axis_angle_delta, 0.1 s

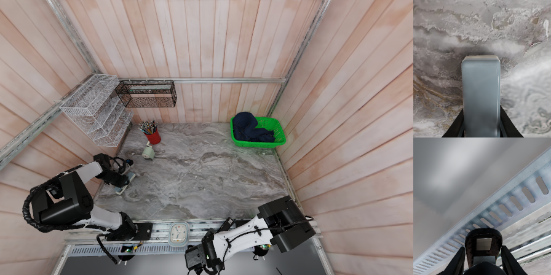R -46 -101 22, 9 -8 -99, 69 73 1, 40. L 243 420 24, 13 -6 -99, -42 -91 0, 31. Camera -46 -59 799, 62 -1 -78, -2 -100 0

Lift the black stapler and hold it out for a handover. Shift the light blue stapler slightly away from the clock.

right position: 0.4 -0.9 3.4; rotation: -0.85 -0.49 0.19 2.2; gripper: 0.0
left position: -0.5 -0.1 2.1; rotation: -0.43 0.55 0.72 1.3; gripper: 0.0
